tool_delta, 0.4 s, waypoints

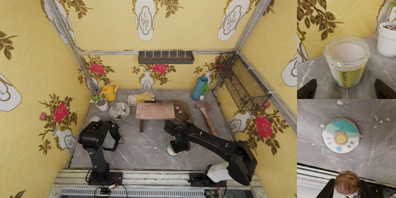R 172 795 238, 6 99 -12, 96 -2 29, 37. L -378 838 423, -79 20 57, 59 1 81, 88. Camera 890, -2 77 63, 100 2 0

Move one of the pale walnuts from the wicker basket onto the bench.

R568377512502520467495 L500501500501500499501
